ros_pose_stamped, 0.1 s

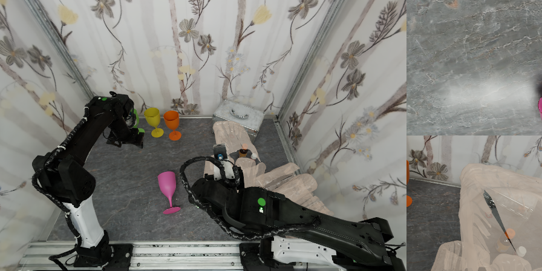R 214 -126 338, 95 -3 -31, 4 -98 20, 5. L 382 252 190, 5 0 -100, -5 -100 -1, 94. Camera -55 -62 797, 63 -1 -78, -1 -100 0
right_pose: {position: {x: 0.2140, y: -0.1262, z: 0.3377}, orientation: {x: 0.804, y: 0.073, z: 0.585, w: 0.070}}
right_gripper: {position: 0.0051}
left_pose: {position: {x: 0.3822, y: 0.2517, z: 0.1903}, orientation: {x: -0.999, y: 0.027, z: -0.027, w: 0.003}}
left_gripper: {position: 0.0937}

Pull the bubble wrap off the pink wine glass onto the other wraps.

right_pose: {position: {x: 0.2080, y: -0.1237, z: 0.2646}, orientation: {x: 0.814, y: 0.054, z: 0.571, w: 0.092}}
right_gripper: {position: 0.0000}
left_pose: {position: {x: 0.3542, y: 0.2092, z: 0.1906}, orientation: {x: -0.999, y: -0.030, z: -0.020, w: -0.017}}
left_gripper: {position: 0.0938}
